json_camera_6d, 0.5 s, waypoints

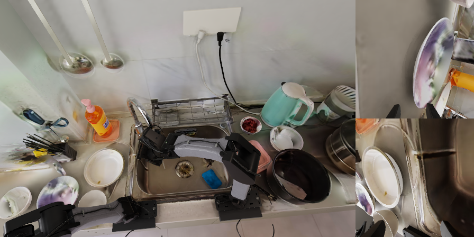R -153 180 828, -55 38 74, 82 40 41, 65. L -515 435 744, -22 -27 94, -19 -93 -32, 31. Camera 902, -3 -57 -82
{"right": {"position": [-0.153, 0.180, 0.828], "rotation": [0.141, -0.836, 0.531, 0.820, 0.399, 0.410], "gripper": 0.065}, "left": {"position": [-0.515, 0.435, 0.744], "rotation": [-0.956, 0.248, -0.154, -0.190, -0.929, -0.316], "gripper": 0.031}}

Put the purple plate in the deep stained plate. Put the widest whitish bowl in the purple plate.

{"right": {"position": [-0.039, 0.174, 0.829], "rotation": [0.120, -0.837, 0.534, 0.929, 0.284, 0.237], "gripper": 0.066}, "left": {"position": [-0.515, 0.435, 0.744], "rotation": [-0.956, 0.249, -0.154, -0.191, -0.929, -0.316], "gripper": 0.032}}
